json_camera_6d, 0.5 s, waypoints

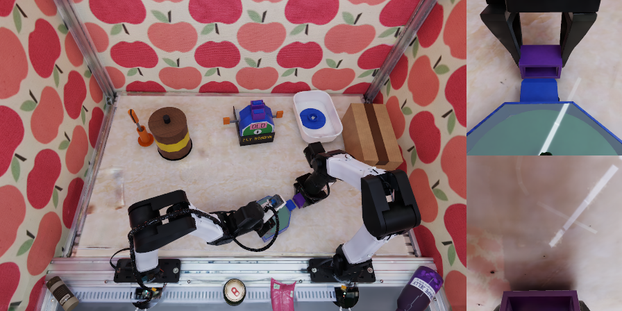R 244 157 1002, -22 60 77, 48 75 -45, 46. L 140 194 944, 75 -9 65, 49 74 -45, 0. Camera 963, 1 -51 -86
{"right": {"position": [0.244, 0.157, 1.002], "rotation": [0.847, -0.272, 0.457, 0.483, 0.753, -0.447], "gripper": 0.046}, "left": {"position": [0.140, 0.194, 0.944], "rotation": [0.444, -0.661, -0.604, 0.489, 0.744, -0.455], "gripper": 0.000}}

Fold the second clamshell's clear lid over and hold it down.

{"right": {"position": [0.234, 0.160, 1.001], "rotation": [0.848, -0.273, 0.454, 0.482, 0.754, -0.446], "gripper": 0.000}, "left": {"position": [0.128, 0.212, 0.963], "rotation": [0.529, -0.662, -0.531, 0.490, 0.749, -0.446], "gripper": 0.000}}
